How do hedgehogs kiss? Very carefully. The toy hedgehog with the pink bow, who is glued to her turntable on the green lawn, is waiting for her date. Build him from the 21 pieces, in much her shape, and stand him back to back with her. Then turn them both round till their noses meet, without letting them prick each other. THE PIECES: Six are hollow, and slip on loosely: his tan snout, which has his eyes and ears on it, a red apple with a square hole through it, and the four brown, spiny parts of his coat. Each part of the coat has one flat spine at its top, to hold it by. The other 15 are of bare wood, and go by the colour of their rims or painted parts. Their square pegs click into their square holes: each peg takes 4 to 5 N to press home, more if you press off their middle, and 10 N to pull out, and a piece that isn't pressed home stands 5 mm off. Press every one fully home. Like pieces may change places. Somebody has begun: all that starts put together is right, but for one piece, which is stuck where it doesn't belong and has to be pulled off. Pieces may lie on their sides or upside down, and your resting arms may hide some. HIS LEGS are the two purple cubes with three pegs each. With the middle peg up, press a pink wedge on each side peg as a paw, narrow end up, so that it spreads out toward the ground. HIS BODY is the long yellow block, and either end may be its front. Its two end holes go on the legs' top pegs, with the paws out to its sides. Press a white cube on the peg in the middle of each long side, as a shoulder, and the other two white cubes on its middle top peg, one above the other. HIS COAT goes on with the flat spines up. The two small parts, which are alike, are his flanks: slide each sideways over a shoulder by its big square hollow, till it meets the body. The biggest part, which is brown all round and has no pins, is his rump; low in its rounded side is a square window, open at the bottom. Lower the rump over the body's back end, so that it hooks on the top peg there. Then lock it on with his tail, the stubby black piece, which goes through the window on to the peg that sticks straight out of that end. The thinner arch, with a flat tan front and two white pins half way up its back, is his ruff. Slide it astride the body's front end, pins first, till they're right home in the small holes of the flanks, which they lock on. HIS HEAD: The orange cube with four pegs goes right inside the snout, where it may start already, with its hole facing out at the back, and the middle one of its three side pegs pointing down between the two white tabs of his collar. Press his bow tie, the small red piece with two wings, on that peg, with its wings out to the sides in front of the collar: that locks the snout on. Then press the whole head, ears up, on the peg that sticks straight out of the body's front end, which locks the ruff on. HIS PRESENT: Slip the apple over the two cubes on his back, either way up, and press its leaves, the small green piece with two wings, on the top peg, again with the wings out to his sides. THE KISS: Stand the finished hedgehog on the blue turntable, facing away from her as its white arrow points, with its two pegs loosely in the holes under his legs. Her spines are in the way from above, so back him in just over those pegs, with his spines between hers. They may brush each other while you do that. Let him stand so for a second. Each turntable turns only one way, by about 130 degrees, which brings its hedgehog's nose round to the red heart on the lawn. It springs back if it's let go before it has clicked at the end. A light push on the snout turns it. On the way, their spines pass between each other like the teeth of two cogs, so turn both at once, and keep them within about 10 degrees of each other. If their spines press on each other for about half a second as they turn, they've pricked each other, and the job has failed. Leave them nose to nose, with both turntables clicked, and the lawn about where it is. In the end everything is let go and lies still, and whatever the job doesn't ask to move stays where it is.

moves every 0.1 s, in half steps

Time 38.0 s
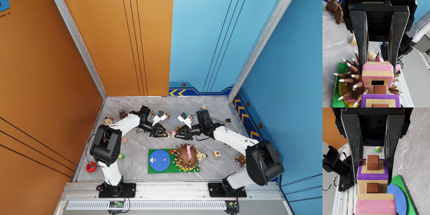C549 R517674347406532492513558580031 L508675347592523469488441420031

R492492501
R494494501
R496494501
R496494501
R496494501
